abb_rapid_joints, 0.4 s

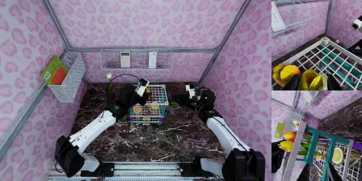R joints -2 73 50 2 -55 47, 356 -179 274, 56 80 -22, 24 -41 -88, 27. L joints -39 83 74 -7 6 2, 360 -4 335, 68 -68 -29, -71 -71 0, 43. Camera -81 59 886, 63 1 -77, 0 -100 -1
T_ROB_R: MoveAbsJ [-2.4,73.3,50.3,2.3,-55.4,46.6], vmax, fine, tool0;
T_ROB_R: g_MoveTo 27.2;
T_ROB_L: MoveAbsJ [-38.6,83.4,74.2,-7.3,5.8,2.4], vmax, fine, tool0;
T_ROB_L: g_MoveTo 43.4;

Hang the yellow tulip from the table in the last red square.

T_ROB_R: MoveAbsJ [-3.0,84.9,64.2,-14.1,-47.5,19.1], vmax, fine, tool0;
T_ROB_R: g_MoveTo 29.6;
T_ROB_L: MoveAbsJ [-38.0,79.3,72.2,-10.2,6.3,2.4], vmax, fine, tool0;
T_ROB_L: g_MoveTo 44.2;
